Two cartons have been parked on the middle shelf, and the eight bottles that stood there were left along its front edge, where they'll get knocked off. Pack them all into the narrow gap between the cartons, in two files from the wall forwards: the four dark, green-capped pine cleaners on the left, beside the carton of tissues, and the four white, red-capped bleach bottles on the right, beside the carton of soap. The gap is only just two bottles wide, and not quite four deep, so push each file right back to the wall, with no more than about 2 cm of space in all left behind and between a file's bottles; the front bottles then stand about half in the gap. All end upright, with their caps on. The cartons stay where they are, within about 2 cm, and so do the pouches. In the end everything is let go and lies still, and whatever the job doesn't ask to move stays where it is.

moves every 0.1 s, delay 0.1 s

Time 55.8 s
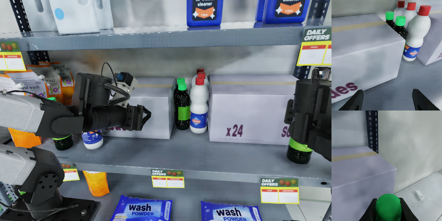C526 R601557370564507577577494436031 L478564382549533581586498449070

R464466520512501507490 L471484496505505499500
R461470516512499508490 L472485496506504499500
R458474513511496507490 L473485496507503499500
R468476510510498507490 L483490495505504499500
R467477509509497507490 L483490495506503500500
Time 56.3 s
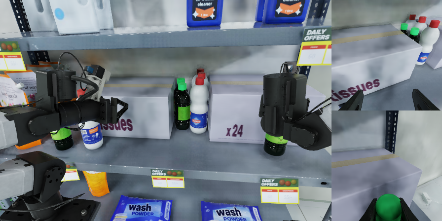C526 R586555376558506581581496442031 L461557383547525585588498452070

R462477509508495507490 L478490495506500500500
R454478510508492508490 L471488496507497500500
R464477510508494508490 L481490496506500500500
R463478509508494508490 L484492495505500500500
R459479508507492508490 L481493495505498499500
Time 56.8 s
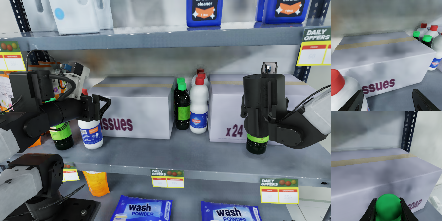C526 R572554378550506587587496451031 L449553383540518590592499460070

R451480509506490507490 L474491496506495499500
R460479508507492508490 L482494496504497499500
R458479508506491508490 L485496496504498500500
R454480507505490507490 L483496497504497500500
R447480507505488507490 L477495497505495499500
